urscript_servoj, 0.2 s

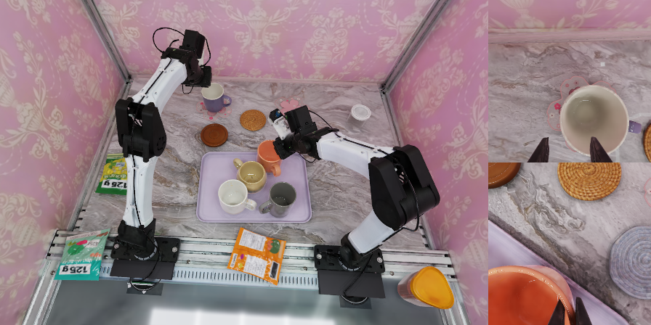R joints 30 94 56 -16 -5 -7, 350 -94 91, 47 35 -81, 60 -80 1, 10. L joints -12 133 127 -50 -6 -9, 572 195 157, 57 -1 -82, -3 -100 0, 35. Camera -151 -1 841, 49 3 -87, 5 -100 0
servoj([0.5280, 1.6469, 0.9754, -0.2723, -0.0840, -0.1268]) # right
rq_move(229) # right
servoj([-0.2071, 2.3177, 2.2186, -0.8749, -0.1009, -0.1529]) # left
rq_move(161) # left

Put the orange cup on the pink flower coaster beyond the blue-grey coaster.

servoj([0.5333, 1.6129, 1.0377, -0.3697, -0.0696, -0.1207]) # right
rq_move(255) # right
servoj([-0.2057, 2.3210, 2.2124, -0.8677, -0.1075, -0.1531]) # left
rq_move(160) # left
